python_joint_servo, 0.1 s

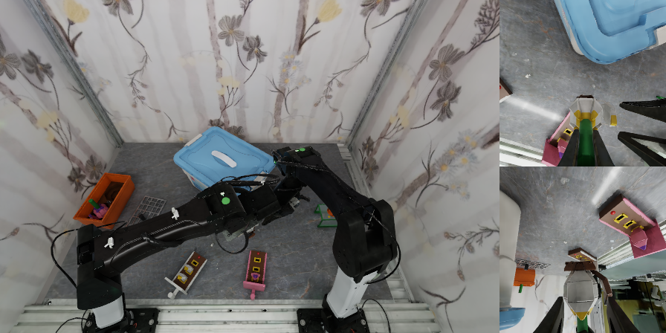R joints 19 105 89 -81 -38 80, 262 -104 169, -30 55 -78, -89 -45 2, 41. L joints -65 110 109 -75 -20 -92, 231 -41 203, 42 -5 -91, 45 -86 25, 14. Camera -57 -60 803, 63 -1 -77, 0 -100 1
right.servo_j([0.336, 1.831, 1.559, -1.422, -0.663, 1.403])
right.gripper.move(0.041)
left.servo_j([-1.143, 1.916, 1.897, -1.303, -0.356, -1.607])
left.gripper.move(0.014)

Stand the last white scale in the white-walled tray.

right.servo_j([0.362, 1.815, 1.508, -1.336, -0.683, 1.433])
right.gripper.move(0.042)
left.servo_j([-1.143, 1.915, 1.897, -1.302, -0.356, -1.607])
left.gripper.move(0.000)
